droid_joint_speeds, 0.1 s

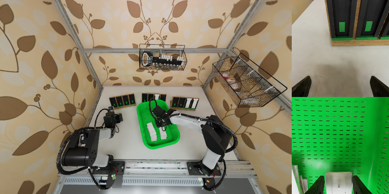R joints 45 108 71 -40 9 29, 293 -48 34, 26 6 -96, 25 -97 1, 46. L joints 1 87 22 31 -10 -7, 361 340 43, 80 19 -56, 22 -97 -2, 94. Camera -47 61 792, 63 1 -77, 1 -100 -1

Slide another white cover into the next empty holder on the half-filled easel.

[0.01, -0.04, 0.06, -0.11, 0.01, 0.01, 0.65, 0.00, 0.00, 0.00, 0.00, 0.00, 0.00, 0.00]
